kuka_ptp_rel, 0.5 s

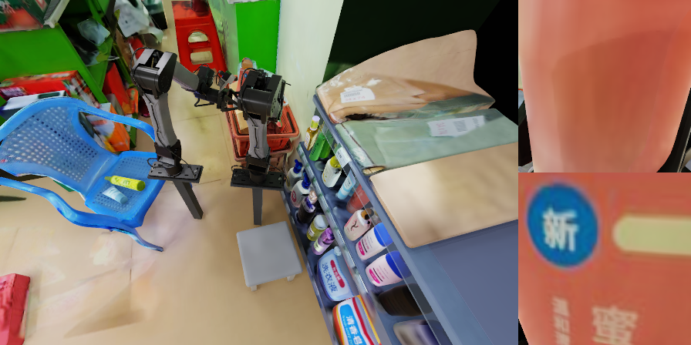R joints -11 85 25 44 -72 10, 318 -61 164, 46 88 -7, 78 -45 -44, 48. L joints -13 103 52 -5 78 34, 295 -61 129, -11 -98 -18, -93 3 37, 74. Camera -498 -226 786, 56 6 -83, 10 -99 0

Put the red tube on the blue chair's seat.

R: PTP_REL {A1 -0.05, A2 0.06, A3 0.16, A4 -0.14, A5 -0.02, A6 -0.06}
R: GRIP(41.8)
L: PTP_REL {A1 0.10, A2 -0.29, A3 -0.68, A4 1.33, A5 0.13, A6 -0.57}
L: GRIP(74.0)
